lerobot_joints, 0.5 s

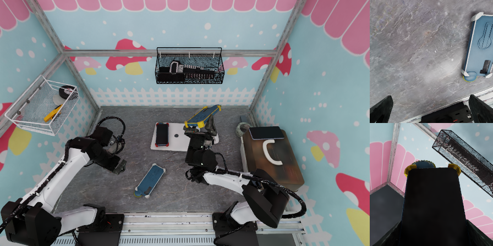R joints 49 82 40 82 58 111, 327 -153 382, 90 -26 34, 41 76 -50, 79. L joints -11 70 61 -71 3 14, 219 256 157, 14 -7 -99, -42 -91 1, 100. Camera -115 -71 896, 63 -1 -78, -1 -100 1
{"right_j1.pos": 48.8, "right_j2.pos": 81.6, "right_j3.pos": 40.3, "right_j4.pos": 82.5, "right_j5.pos": 57.8, "right_j6.pos": 111.5, "right_grip.pos": 79, "left_j1.pos": -11.0, "left_j2.pos": 70.2, "left_j3.pos": 60.9, "left_j4.pos": -71.1, "left_j5.pos": 2.6, "left_j6.pos": 14.2, "left_grip.pos": 100}

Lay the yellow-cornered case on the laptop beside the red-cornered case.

{"right_j1.pos": 45.3, "right_j2.pos": 87.3, "right_j3.pos": 37.8, "right_j4.pos": 68.2, "right_j5.pos": 49.7, "right_j6.pos": 89.7, "right_grip.pos": 69, "left_j1.pos": -11.0, "left_j2.pos": 70.2, "left_j3.pos": 60.9, "left_j4.pos": -71.1, "left_j5.pos": 2.6, "left_j6.pos": 14.2, "left_grip.pos": 100}
